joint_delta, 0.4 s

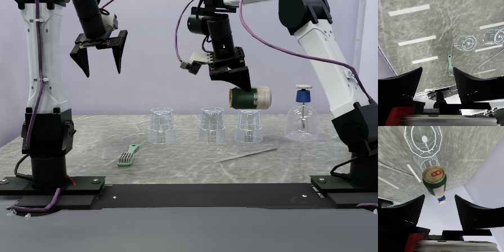R joints 38 123 121 -81 23 -50, 381 -119 174, 32 -24 -92, 94 -2 34, 86. L joints -3 92 91 -61 10 3, 355 268 210, 44 -17 -88, -16 -98 11, 86. Camera -705 46 303, 97 -1 -23, -1 -100 0

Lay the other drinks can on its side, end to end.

R453455541498433495501 L500500500500500500501
